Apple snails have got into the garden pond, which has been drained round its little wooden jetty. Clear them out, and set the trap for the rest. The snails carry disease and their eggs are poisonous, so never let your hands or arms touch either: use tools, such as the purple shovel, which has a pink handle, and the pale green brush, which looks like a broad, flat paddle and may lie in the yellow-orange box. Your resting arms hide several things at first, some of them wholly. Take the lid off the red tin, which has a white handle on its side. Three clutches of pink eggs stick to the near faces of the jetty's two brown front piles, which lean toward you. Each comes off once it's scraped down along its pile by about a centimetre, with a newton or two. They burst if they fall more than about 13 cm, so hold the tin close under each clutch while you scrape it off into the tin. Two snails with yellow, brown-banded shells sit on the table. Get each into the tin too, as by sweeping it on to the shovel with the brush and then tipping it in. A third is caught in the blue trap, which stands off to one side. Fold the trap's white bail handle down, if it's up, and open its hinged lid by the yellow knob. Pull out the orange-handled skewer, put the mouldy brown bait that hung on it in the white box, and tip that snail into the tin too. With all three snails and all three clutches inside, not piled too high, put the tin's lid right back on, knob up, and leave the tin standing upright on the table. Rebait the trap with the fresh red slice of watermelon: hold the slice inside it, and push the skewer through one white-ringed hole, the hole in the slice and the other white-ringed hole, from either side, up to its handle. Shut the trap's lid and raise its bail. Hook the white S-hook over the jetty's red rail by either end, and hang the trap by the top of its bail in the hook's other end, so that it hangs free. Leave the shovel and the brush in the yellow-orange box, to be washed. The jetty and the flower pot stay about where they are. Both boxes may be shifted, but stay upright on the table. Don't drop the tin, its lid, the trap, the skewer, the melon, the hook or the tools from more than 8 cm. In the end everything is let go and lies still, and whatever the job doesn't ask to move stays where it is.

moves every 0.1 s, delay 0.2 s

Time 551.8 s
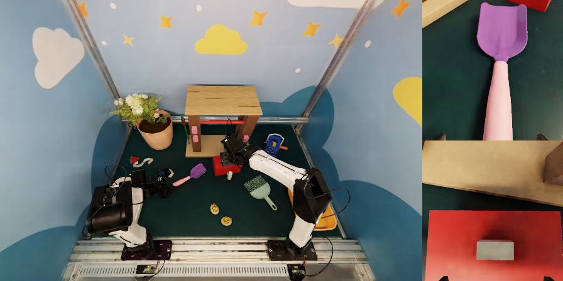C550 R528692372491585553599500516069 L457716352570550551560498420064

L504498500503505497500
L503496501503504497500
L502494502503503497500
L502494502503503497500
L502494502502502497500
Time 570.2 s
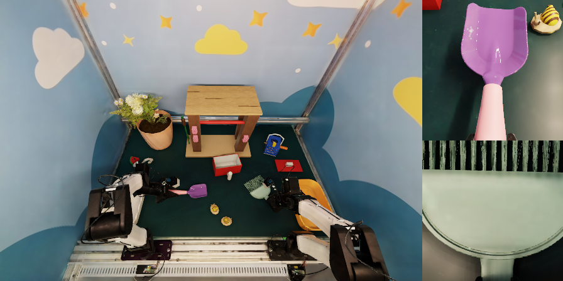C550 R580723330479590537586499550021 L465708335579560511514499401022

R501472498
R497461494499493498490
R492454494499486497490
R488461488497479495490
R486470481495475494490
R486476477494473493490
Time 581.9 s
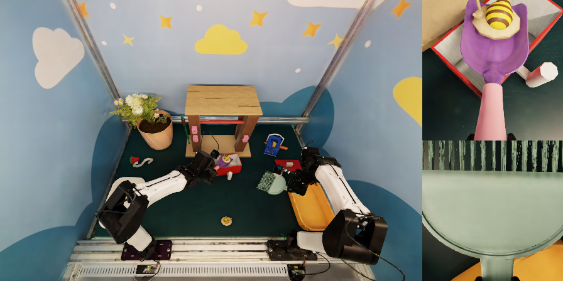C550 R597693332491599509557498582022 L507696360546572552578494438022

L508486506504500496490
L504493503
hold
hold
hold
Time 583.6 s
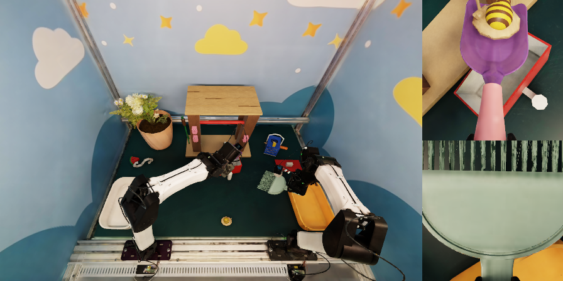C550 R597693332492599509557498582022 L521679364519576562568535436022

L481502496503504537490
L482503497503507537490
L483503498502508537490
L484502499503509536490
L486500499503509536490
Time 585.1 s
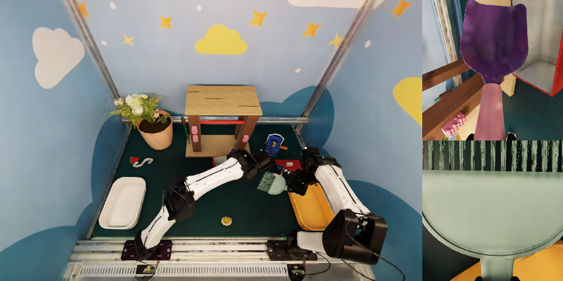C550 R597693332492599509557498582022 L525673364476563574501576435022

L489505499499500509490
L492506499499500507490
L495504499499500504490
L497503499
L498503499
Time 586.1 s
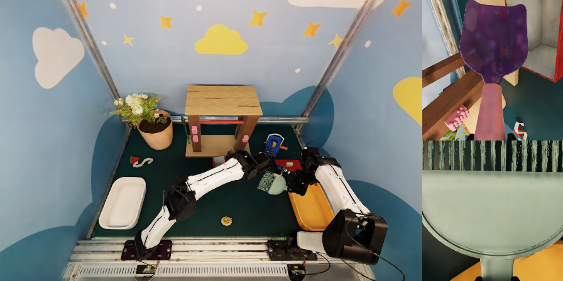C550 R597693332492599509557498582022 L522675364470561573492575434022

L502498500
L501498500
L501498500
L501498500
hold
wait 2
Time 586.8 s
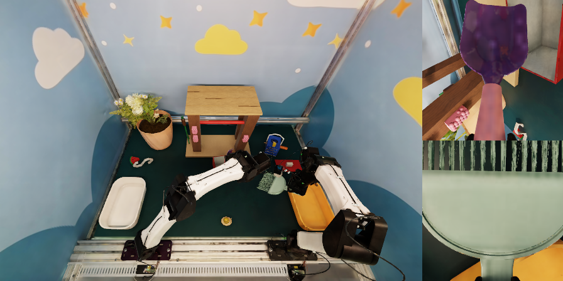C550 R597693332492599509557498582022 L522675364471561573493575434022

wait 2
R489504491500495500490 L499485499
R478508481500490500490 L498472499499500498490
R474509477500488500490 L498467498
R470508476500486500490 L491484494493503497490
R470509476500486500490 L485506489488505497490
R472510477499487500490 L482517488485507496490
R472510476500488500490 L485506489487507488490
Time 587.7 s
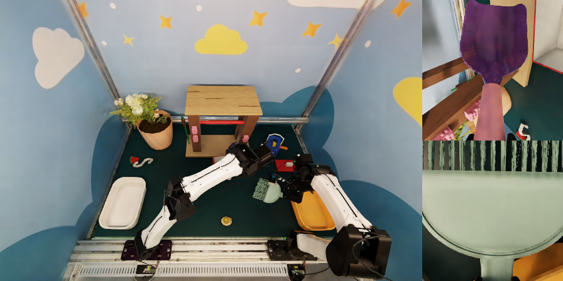C550 R588696323490599507544498590022 L521667363474564573495574433022

R471510476500488500490 L490497490489507482490
R472510477500489500490 L494497490490508482490
R472510477499490500490 L496501490490508483490
R472510477499490500490 L496506490489509483490
R473510478500491500490 L496507490489509484490
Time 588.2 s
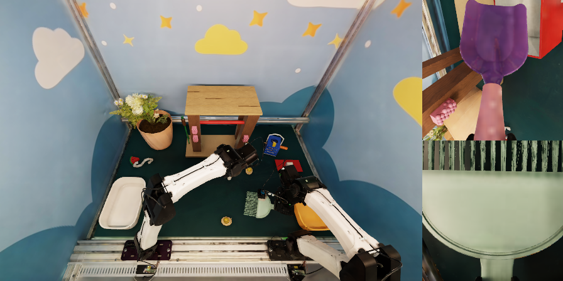C550 R577700312489599505525498597022 L513670358487576564500564423022

R483506487500496500490 L494506488487510482490
R493503497 L494505486486511479490
R498501503 L492507483485512477490
R499501503 L492509482484513477490
R500501502 L494512481485514476490
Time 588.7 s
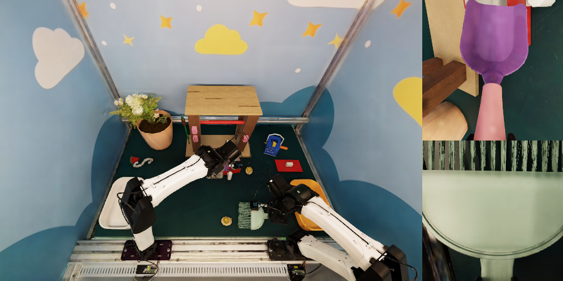C550 R570703305488599503516499599021 L505675354505586551505550414022

R500501502 L497515481485515476490
L497520480485516475490
L498521481485516474490
L499522480485516474490
L500521480486517473490
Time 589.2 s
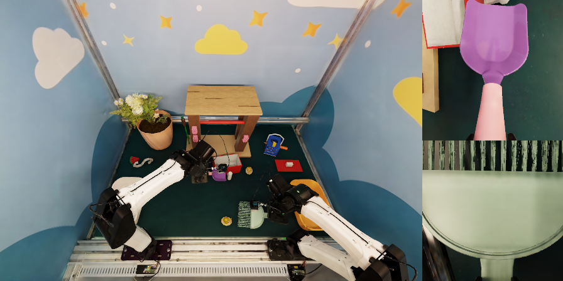C550 R570703306488599503517499598021 L495686347528591531508530405022

L501521479487517472490
L499520479487517472490
L500516479488516473490
L502512482490516474490
L505510483492515477490
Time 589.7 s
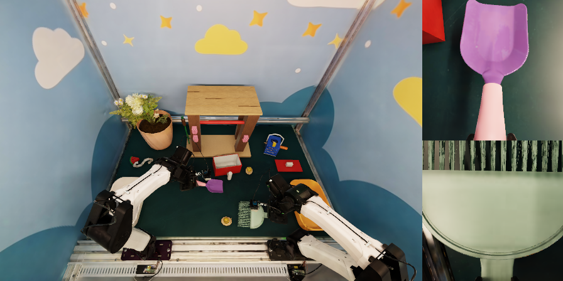C550 R570703306489599503518499598021 L487699341551585509504508400022

L507506485494512482490
L507504485495511484490
L506503487495509485490
L503505488494508486490
L502506487494507487490
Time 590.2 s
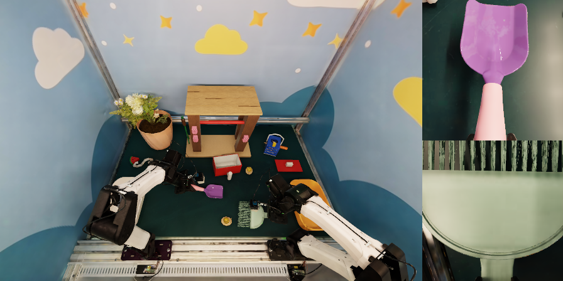C550 R570703306489599503518499598021 L486703338564577499496502400022

L503504487494506488490
L503503486494506488490
L503502487494505488490
L502503486493505488490
L504500487494504490490
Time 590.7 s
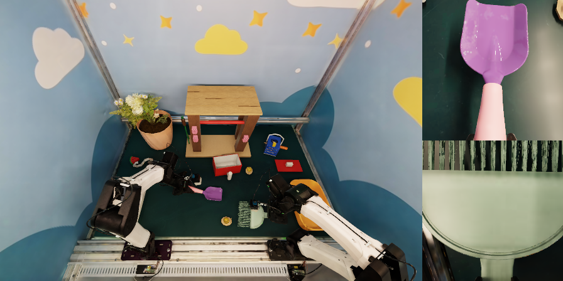C550 R570703306489599503518499598021 L484707337569572493492499400022

L505498488495504491490
L506496488496503491490
L506496489495503492490
L505496489495502492490
L505496490495502492490
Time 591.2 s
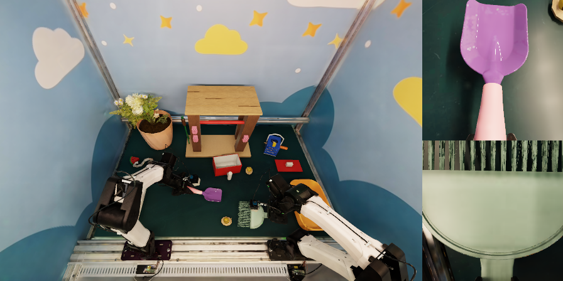C550 R570703306489599503518499598021 L484708337570571492490498401022

L505496491496501493490
L504497492496501495490
L503497495498501497490
L502498498
hold
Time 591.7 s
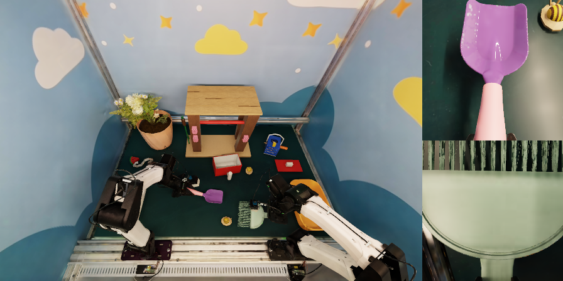C550 R570703306489599503518499598022 L485707334574566488488495401022

hold
hold
hold
R495508500 L495499486500500505490
R491517500 L490498472501499509490
R490520499 L488497468501499510490
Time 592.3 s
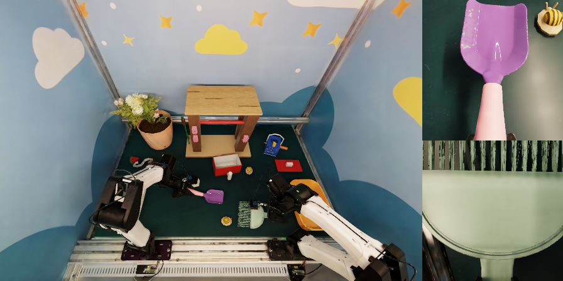C550 R570703306488599503518499598022 L485707334575565487488495401022

R492519499 L485495466503499513490
R494513501 L483497466503499515490
R495509502 L483501468502498515490
R497507501 L489509471501498516490
R499505499 L496518475501497517490
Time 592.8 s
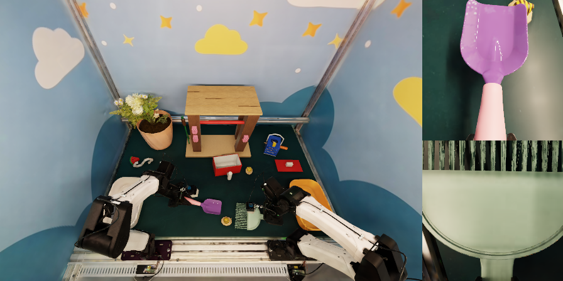C550 R567709306488599503517499599021 L482705319568572488487496401022

R500505498 L502523483502497516490
R501504497 L505523495504495514490
R501504497 L504514510506494509490
R501503498 L502507515506493506490
R501502499 L499504514506494504490
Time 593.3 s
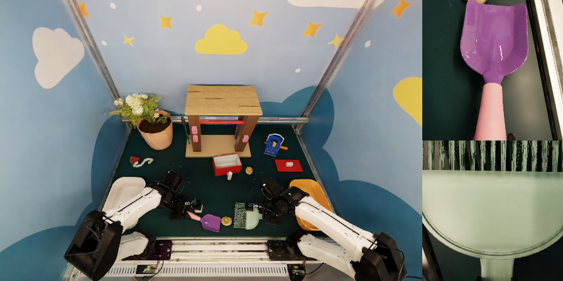C550 R566709306488599504518499598021 L484711308556581483484490402022

L498503511505496503490
R494500501 L498502510505497503490
R487500502 L498502509504497503490
R482500504 L498501507504498502490
R480497507 L498501507503498502490
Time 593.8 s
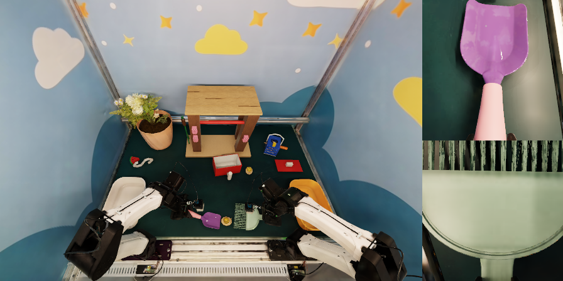C550 R566711305489599502516499599022 L484712310555583487488492401022

R478494511503502502490 L498501506503499502490
R476493512503502502490 L499501505503499501490
R475492512503502503490 L499500504
R475491512503502503490 L499500503
R476489512503502503490
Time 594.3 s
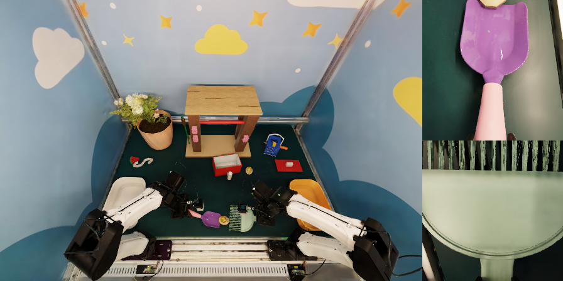C550 R559711305491600501515500599021 L484712312554584489490494401022

R476487512503502503490
R476486511503502502490
R476486511502502502490
R479487510502502502490
R482488509502502502490
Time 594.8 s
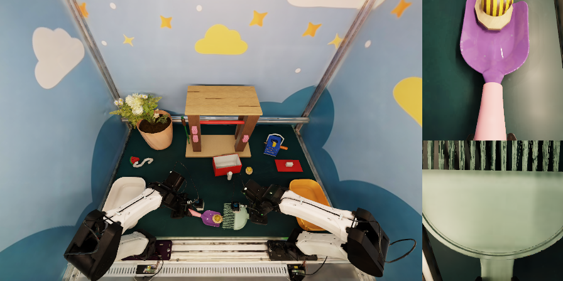C550 R551709307490599502515499599022 L483712312554584490490495401022

R489491506
R492493505
R509489502 L498502499499500496490
R523485499 L496504500498500491490
R522485499 L497503500498501491490
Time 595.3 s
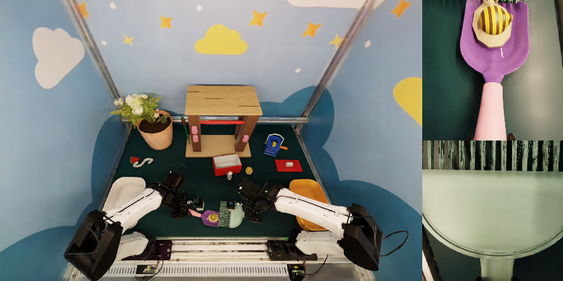C550 R548708308490599503517499599021 L483712312554584490490495401022

R531486495 L499501500498502489490
R536488490498498499490 L501500498497504486490
R530492490497497498490 L503499496496503487490
R532488489497501499490 L506483494496503486490
R534487489497505499490 L508466494497502485490
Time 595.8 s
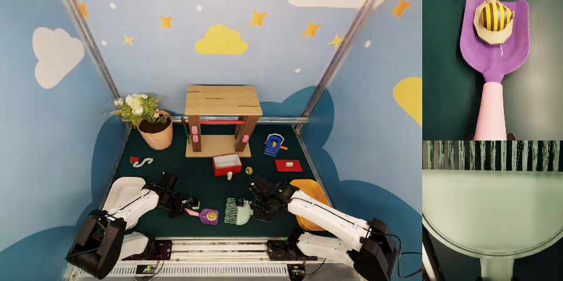C550 R559702309488599507522496598021 L479715313561579491494494400022

R528488490498505500490 L508465494497502486490
R529487490497509500490 L510455494498494487490
R528486490497512500490 L512450492497487490490
R533483492497517500490 L512443491496480491490
R533479493498518501490 L511443491494477492490
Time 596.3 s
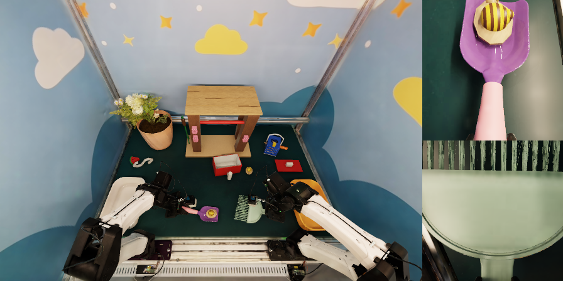C550 R570698307490599507533496594022 L479706314567574498499498400022

R521482495499511501490 L508446493492474494490
R509488495499503502490 L506450494491472496490
R500492495 L505451495491471497490
R498493497500498502490 L503451497492470497490
R497493499 L504454502493469498490
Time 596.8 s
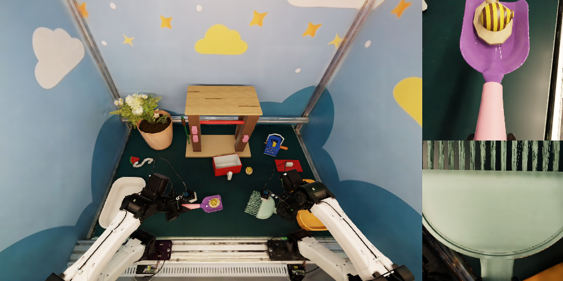C550 R579695306492599507549497587022 L483686311569570518526499404022

R498493500 L505458505495468498490
R498494500 L512468513496467498490
R498496500 L518478521497465498490
R499498500 L525491530498465497490
L532495535500467495490
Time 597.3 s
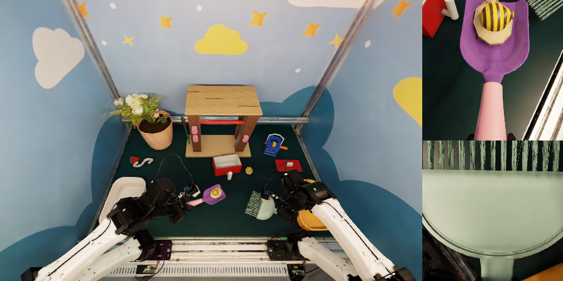C550 R578693306491599508548498588022 L487674309560572534554495416022

L530491533503473493490
L534489533505476491490
L538487532506478490490
L539486529506481489490
L541490530505482490490
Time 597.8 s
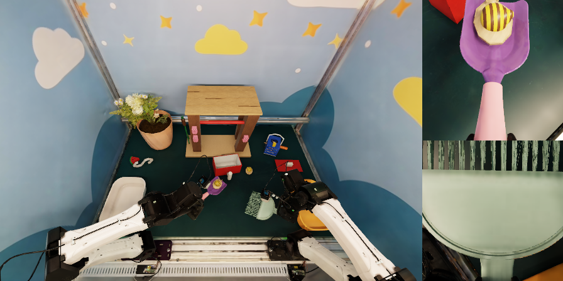C550 R578693306490599508548498588022 L496681319542576549577498436022

L542492530505481490490
L540491527505483491490
L542493526505483491490
L541494527505482491490
L539494526505483492490
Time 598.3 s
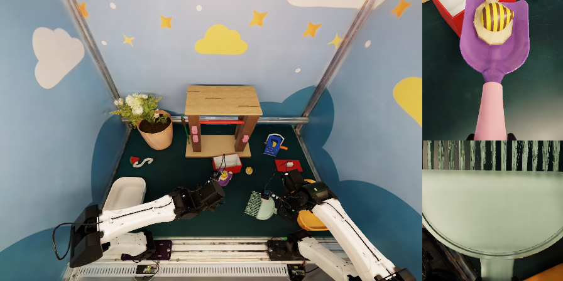C550 R578693306490599508548498588022 L508685328532575558588498453022

L539498526504483493490
L537498524504483494490
L536499523504484494490
L525497516503489495490
L519497513503490496490
